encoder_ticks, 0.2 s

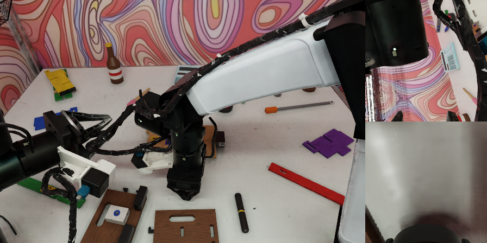R joints 58 105 69 -54 -1 -22, 171 -34 26, -2 -1 -100, 98 -18 -2, 53. L joints -43 23 15 -3 0 99, 194 123 188, 71 -67 -21, -5 25 -97, 37. Camera -127 -34 495, 74 2 -68, 0 -100 -3
2703,3246,2834,1431,2040,1794,53,1563,2310,2216,2010,2050,3178,37

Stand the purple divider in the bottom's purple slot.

2703,3256,2830,1461,2047,1799,13,1598,2291,2232,2001,2072,3154,38
